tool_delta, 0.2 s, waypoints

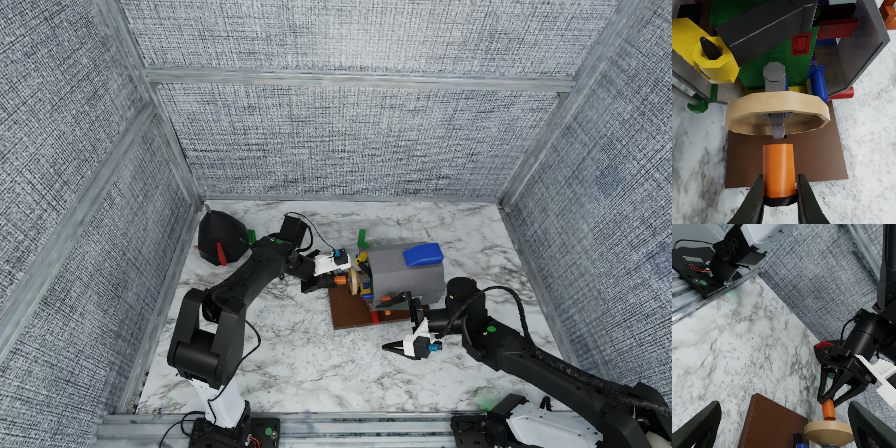R 127 710 278, -97 24 -1, -18 -71 68, 91. L 14 770 428, 72 70 7, 6 3 -100, 23. Camera 900, 2 78 63, 100 -3 0

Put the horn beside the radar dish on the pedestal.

R500500500501499500501 L497499503500498500477
